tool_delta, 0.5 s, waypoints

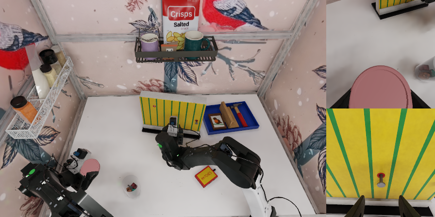R 47 764 538, 15 21 97, 99 -3 -15, 50. L -304 738 311, 41 66 63, 84 0 -55, 74. Camera 888, -1 76 65, 100 1 0

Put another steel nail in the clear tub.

R509501523499503503500 L500501500500500500486
